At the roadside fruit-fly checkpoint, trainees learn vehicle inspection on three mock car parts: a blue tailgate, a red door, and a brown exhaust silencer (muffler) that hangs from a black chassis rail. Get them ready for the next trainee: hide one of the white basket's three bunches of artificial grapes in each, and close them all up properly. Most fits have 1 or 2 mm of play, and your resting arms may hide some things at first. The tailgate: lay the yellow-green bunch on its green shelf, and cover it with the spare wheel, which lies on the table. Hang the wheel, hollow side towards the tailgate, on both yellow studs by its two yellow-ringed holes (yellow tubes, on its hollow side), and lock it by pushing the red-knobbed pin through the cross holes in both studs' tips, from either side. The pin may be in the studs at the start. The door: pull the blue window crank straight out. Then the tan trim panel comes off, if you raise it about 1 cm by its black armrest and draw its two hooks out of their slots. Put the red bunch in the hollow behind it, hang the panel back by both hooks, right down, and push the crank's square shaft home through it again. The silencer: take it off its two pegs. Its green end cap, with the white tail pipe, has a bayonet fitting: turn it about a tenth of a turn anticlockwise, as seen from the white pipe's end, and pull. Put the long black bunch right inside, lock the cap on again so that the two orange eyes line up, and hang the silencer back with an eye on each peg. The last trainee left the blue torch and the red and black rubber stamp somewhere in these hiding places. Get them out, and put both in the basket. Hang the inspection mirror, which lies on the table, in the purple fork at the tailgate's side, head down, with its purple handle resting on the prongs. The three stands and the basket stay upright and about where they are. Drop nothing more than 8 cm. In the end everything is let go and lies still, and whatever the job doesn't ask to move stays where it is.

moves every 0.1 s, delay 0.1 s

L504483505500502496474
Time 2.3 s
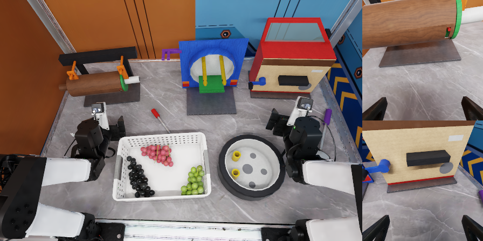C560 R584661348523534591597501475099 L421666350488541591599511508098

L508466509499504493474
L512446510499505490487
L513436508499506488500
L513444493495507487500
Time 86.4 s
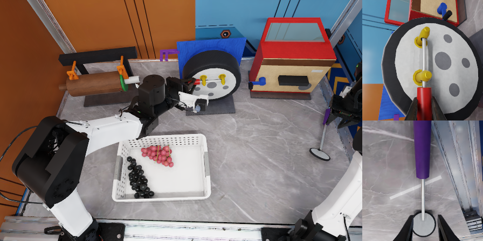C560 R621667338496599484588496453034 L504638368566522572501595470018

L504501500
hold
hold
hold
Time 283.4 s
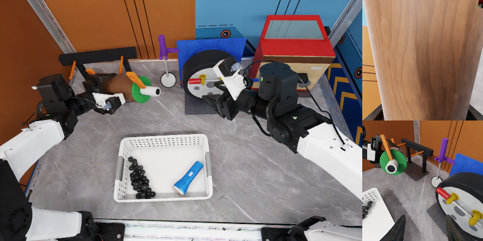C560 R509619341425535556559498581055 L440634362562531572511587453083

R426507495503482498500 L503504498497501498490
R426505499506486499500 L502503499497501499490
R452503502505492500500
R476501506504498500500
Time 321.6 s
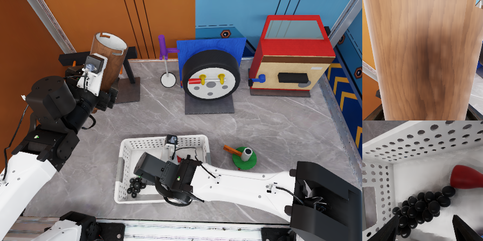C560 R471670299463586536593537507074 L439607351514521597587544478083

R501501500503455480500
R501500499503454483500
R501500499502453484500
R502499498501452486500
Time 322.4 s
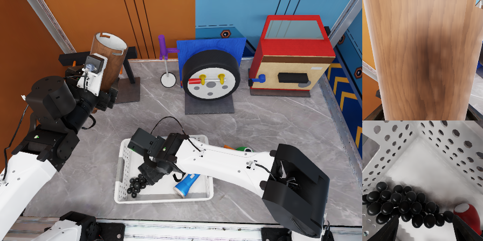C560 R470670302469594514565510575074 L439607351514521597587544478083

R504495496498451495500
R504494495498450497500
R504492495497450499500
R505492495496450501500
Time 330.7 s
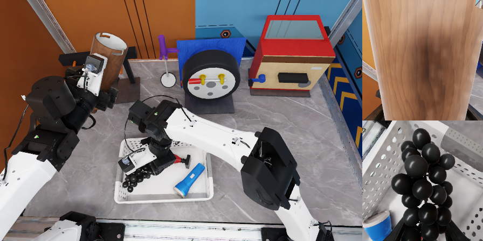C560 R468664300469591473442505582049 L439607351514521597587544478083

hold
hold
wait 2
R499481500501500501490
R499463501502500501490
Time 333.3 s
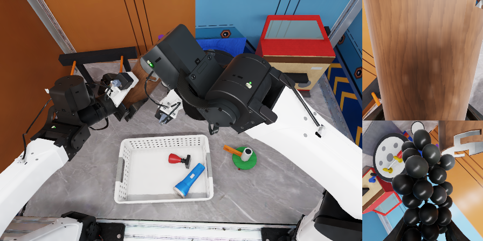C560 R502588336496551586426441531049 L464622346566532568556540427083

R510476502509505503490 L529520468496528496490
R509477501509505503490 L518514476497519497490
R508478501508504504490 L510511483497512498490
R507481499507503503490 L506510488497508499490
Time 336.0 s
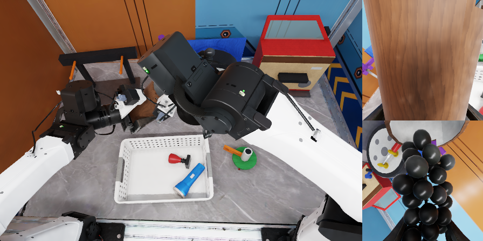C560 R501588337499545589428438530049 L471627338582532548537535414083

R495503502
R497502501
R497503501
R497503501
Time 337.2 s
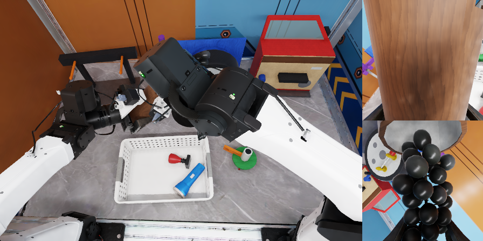C560 R499590337499543590429436530049 L471627338582532548537535414083

R494508501
R494507501
R495506501
R495507501
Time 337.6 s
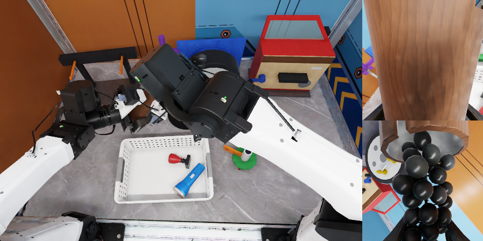C560 R497592338499544590428437530049 L471627338582532548537535414083

R495508501
R495507501
R494507501
R494507501
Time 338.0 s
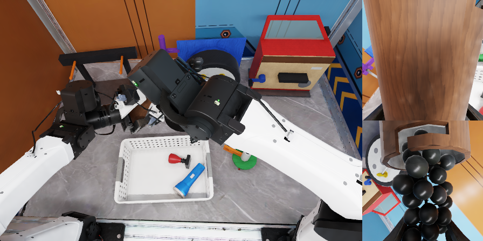C560 R496594338499544590428437530049 L471627338582532548537535414083

R495507501
R495508501
R495508501
R495507501
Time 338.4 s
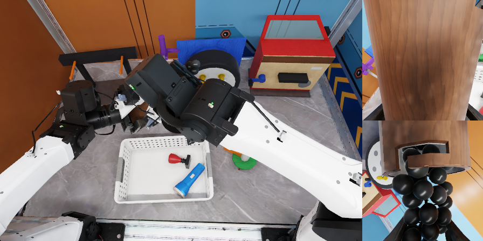C560 R494597338499544590428437530049 L471627338581532548537535414083

R494507501
R494507501
R495507501
R495508501
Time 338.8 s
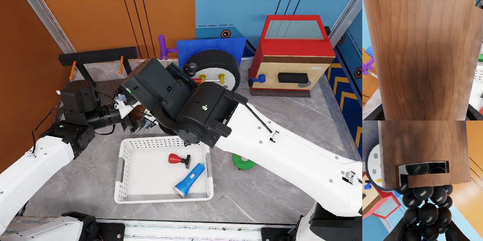C560 R492598338499544590429437530049 L471627338582532548537535414083

R495508501
R495508501
R495508501
R495508501
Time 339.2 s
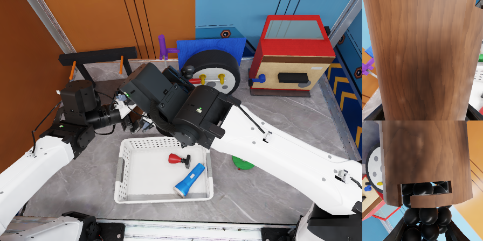C560 R491601338499544590429437530049 L471627338581532548537535414083

R495507501
R495508501
R494508501
R495508501
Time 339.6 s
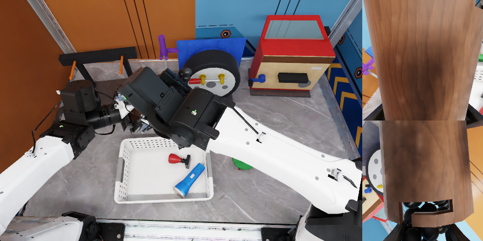C560 R489603339499544590429437530049 L471627338581532548537535414083

R495508501
R496508501
R497505500
R498503500
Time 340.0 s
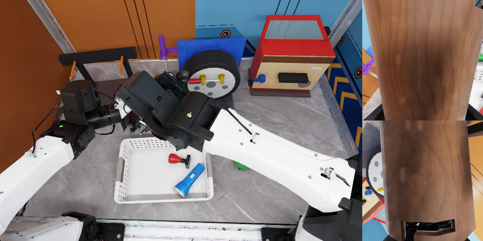C560 R488605339499544590429437530049 L471627338581532548537535414083

hold
hold
hold
R500501501500500500531
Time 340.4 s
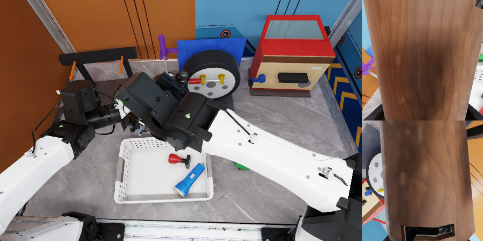C560 R488605339499544590429436530049 L471627338581532548537535414083

R500501501500500500531
R500501500500500500526
hold
R501502500
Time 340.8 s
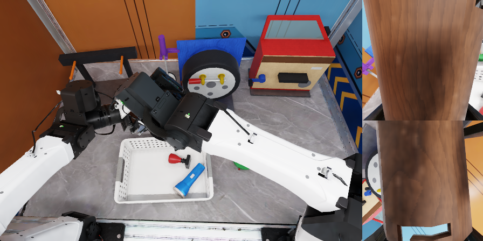C560 R487605339499543590429436529079 L471627338581532549538535414083

R501502500 L501499499
R501502500 L502499499
R501502500 L501499499
L501499499
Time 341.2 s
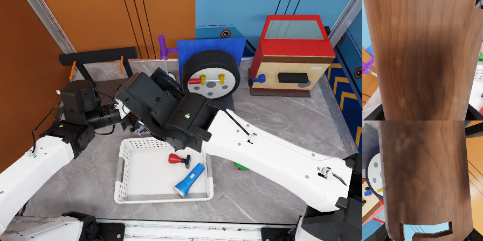C560 R487606339499543590429436530079 L471628338581532549538535414083

L501499499
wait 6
R502492486
R503485473
R505480462499500500500
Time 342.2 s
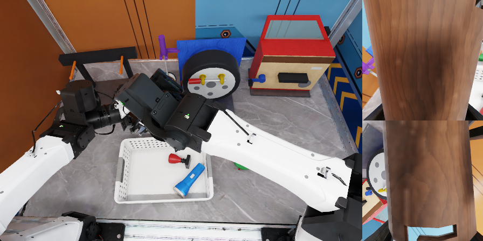C560 R487606338499544590428437530079 L471627339581532549538535414083

R507472457
R517476467498503503477 L498511503502501504490
R527485477495505502477 L495521506505502508490
R537502494491507500488 L493531508507503511490
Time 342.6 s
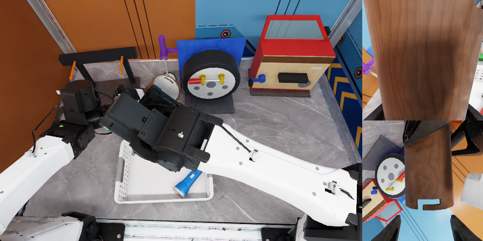C560 R485604326497547588426440530062 L471628339581532549537537415083

R541514505487508500500 L490538508507504513490
R548530513482509500500 L489541506508504514490
R553543515477509500500 L489542504508505515490
R554550508474509502500 L490540501508506515490
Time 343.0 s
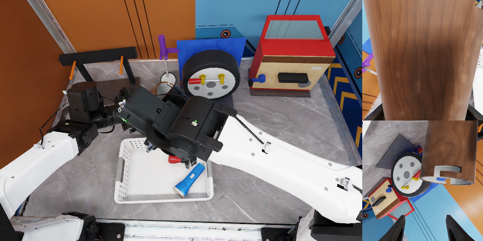C560 R500613329508561579428448547056 L469637342579538548527548417083

R552550502472509505500 L490540500508506515490
R551549493472510508500 L492530499505505511490
R551548488471512509500 L494522498503503507490
R550547479470513511500 L496515498500501504490
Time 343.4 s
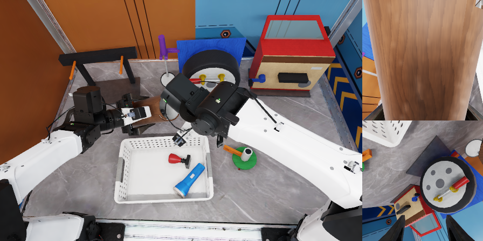C560 R519632331516580557437463569056 L467644343578542547517557420083

R549545474469515513500 L496513497
R547543465469516515500 L497513496497499502490
R544540460469518517500 L497514496497499502490
R537537454469519518500 L497512497497499501490
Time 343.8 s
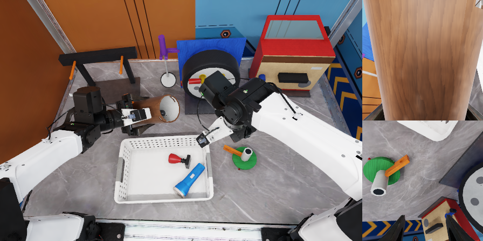C560 R535646326516593532453479585056 L467644342578542547516559421083

R530533451470520520500 L497509499
R515520462478514516500 L498505500
R502506474487508511500 L499502500
R493496486494502508500
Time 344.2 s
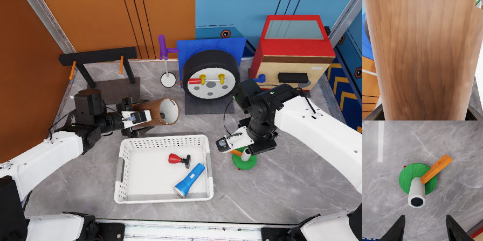C560 R546658316505600504474497596056 L466647342577544546516557419083

R493494489496501505500
R496494490497500504500
R497494491497500503500
R498494492
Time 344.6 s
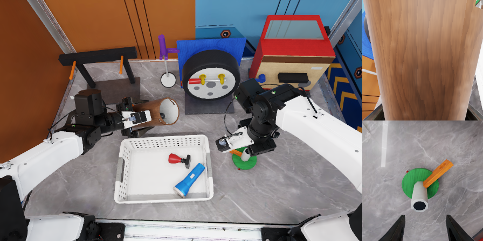C560 R545657315501600503474498597056 L466647342577544547516557420083

R499496494
R500497497
R500498499
R499498501
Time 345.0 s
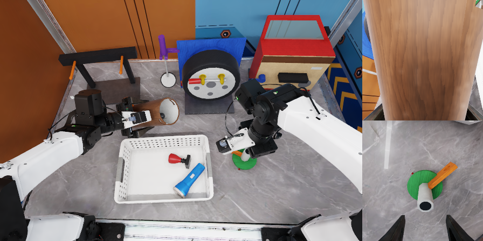C560 R545657313500600500474500597056 L466647342577544547516557420083

R499498502
R499498502
R500499502
hold
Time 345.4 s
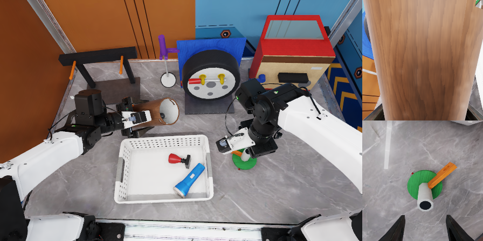C560 R545656313500600500474500597056 L466647342577544547516557420083

hold
R499516501
R498532501
R499546500
R500552501
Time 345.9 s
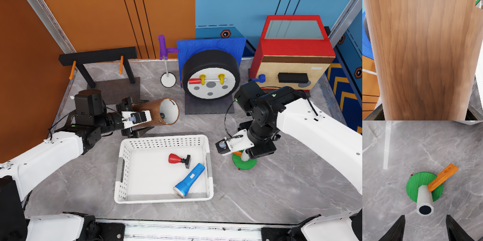C560 R545662312500600500474500596056 L466647342577544547516557420083

R498538505
R497525507
R497514506
R499511503
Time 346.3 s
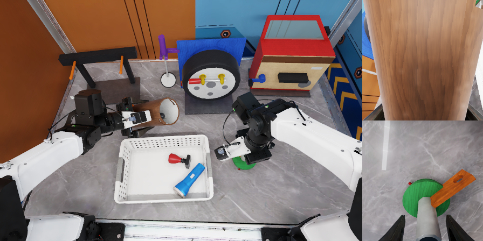C560 R544669313499600501474499596056 L466647342577544547516557420083

R501511499
R502510498498500498500
R502507497
R501503499
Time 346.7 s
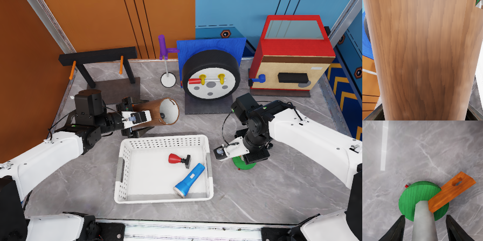C560 R544671313499600501474499597056 L466647342577544547516557420083

hold
hold
R502500500500500499460
R502500500500500499460
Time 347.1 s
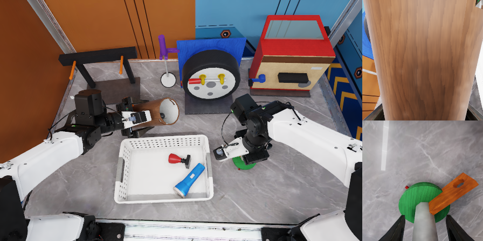C560 R544671313500600501474499597047 L466647342577544547516557420083

R502500500499500499464
R501500500500500499475
R501500500500500499475
R501500500500500500475
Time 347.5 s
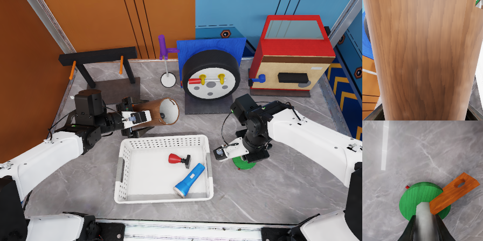C560 R544671313500600501474499596026 L466647342577544547516557420083

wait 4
R499483501
R496465502501499502490
R483451510505497508490
R471444517510495514490
R457440520513491522490
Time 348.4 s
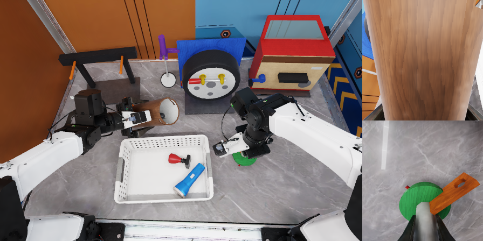C560 R543664315499600503474497596026 L466647342577544547516557420083

R447436520515488527490
R440431519518485531490
R437427518520483533490
R434427516522480535490
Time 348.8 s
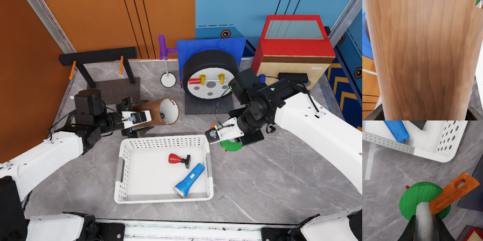C560 R530650322479597514468480593026 L466647342577544547516557420083

R432425517524478536490
R433424513526477536490
R435421510527477536490
R442426507526479533490
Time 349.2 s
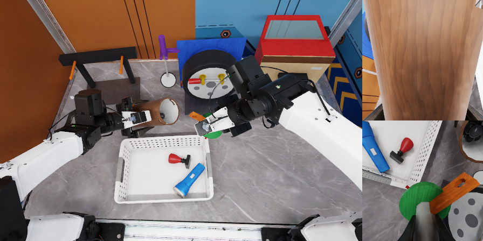C560 R513636326450583523461454580026 L466647342577544547516557420083

R448430505525481530490
R454448506520486523490
R458463507516489518490
R469471505513492514490
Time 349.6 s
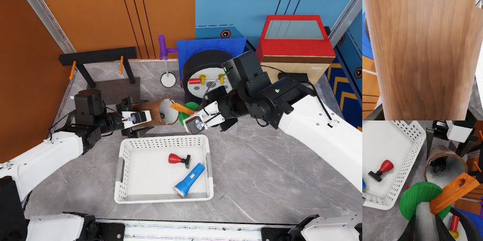C560 R502627328435571527461439569026 L466647342577544547516557420083

R478476505510495511490
R485478504507496510490
R487479503506496509490
R488480502506496508490
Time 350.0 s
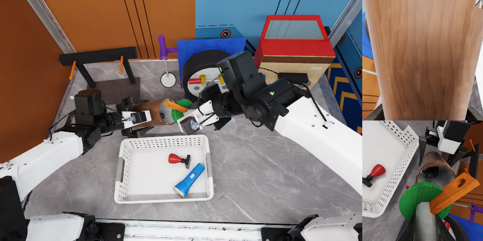C560 R499626328432567528462434565026 L466647342577544547516557420083

R488480502506496508490
R489481502505497507490
R492484501505498506490
R495487501504499504490
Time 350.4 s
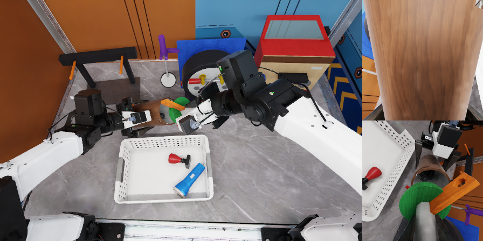C560 R496623329428563528463431562026 L466647342577544547516557420083

R498490501503499503490
R500493500
R501494500
R502495500
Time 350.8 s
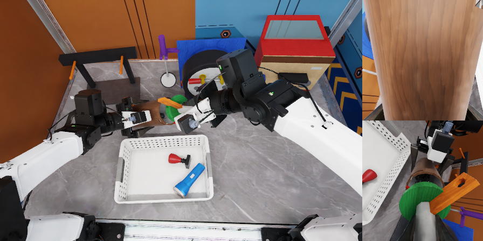C560 R495622329426561528464429561026 L466647342577544547516557420083

R502496500
R502496500
R502496500
R502497500
hold
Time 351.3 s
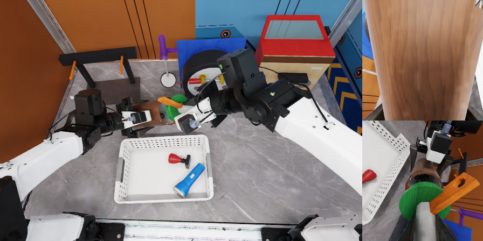C560 R495621329426561529465429560026 L466647342577544547516557420083

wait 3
R498502501
R496504501
R494506502500501500490
R492508502
R490509503
R490512503
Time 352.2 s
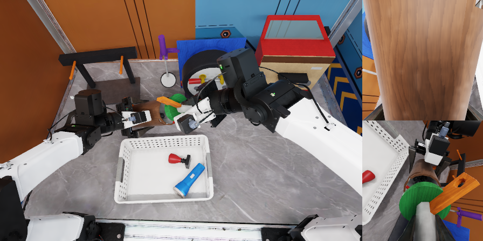C560 R494620328425559529465427559026 L466647342577544547516557420083

R493514505498503499490
R496515505497503499490
R497516505497503498490
R498517505497503498490
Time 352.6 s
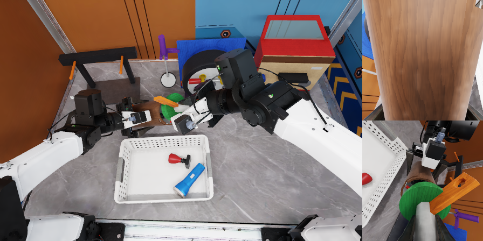C560 R493619328424558529466426558026 L466647342577544547516557420083

R498517505497503498490
R498517505497502498490
R498517504497502497490
R499514502497501498490
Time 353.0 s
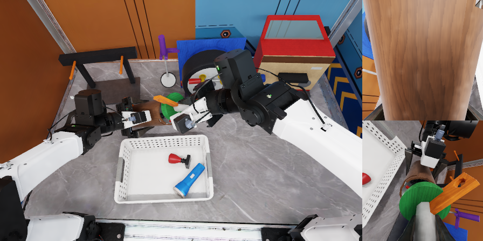C560 R492621329425559530466427560026 L466647342577544547516557420083

R500508500
hold
hold
R500497500
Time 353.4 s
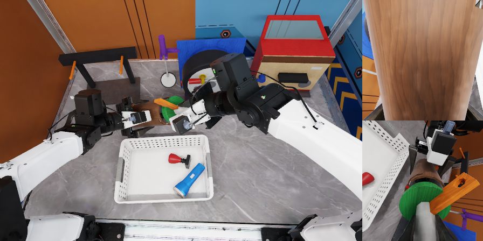C560 R492624330426561529466429561026 L466647342577544547516557420083

R500498500
R500498500
hold
hold
R500498500
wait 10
R498499500
R497500500
R497500500
R497500500
R497500500
R497500500
R497501500
R498501501
hold
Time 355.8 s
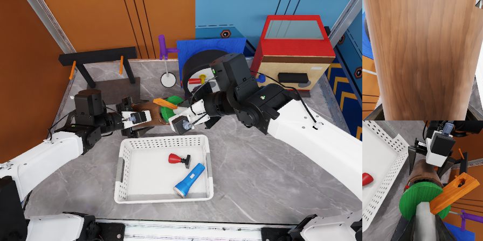C560 R492624329426560529466428561026 L466647342577544547516557420083

hold
hold
R498502501
R497503502501501499490
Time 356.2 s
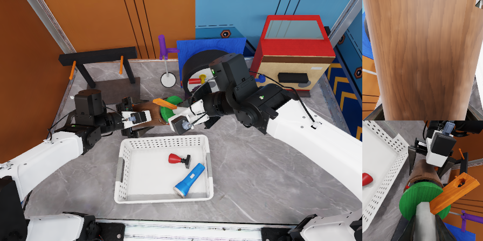C560 R491624330426560529466428561026 L466647342577544547516557420083

R497503502
R499502502
R501501503
R501500503
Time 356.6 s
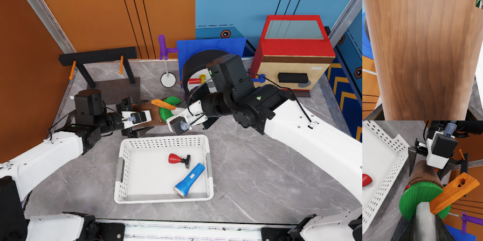C560 R490625330426560529466428561026 L466647342577544547516557420083

R501501502
R501500502
R501500502
hold
hold
